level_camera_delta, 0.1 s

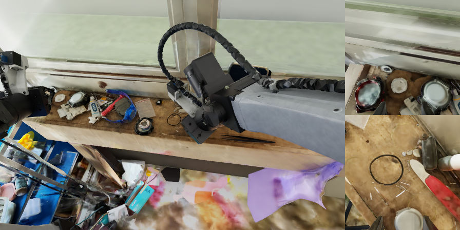R 11 516 260, -30 91 29, 72 1 70, 44. L -376 452 336, -2 63 78, 100 -1 4, 38. Camera 536, -8 87 49, 100 9 0

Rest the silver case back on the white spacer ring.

R505490502503500503501 L500500500500500500499
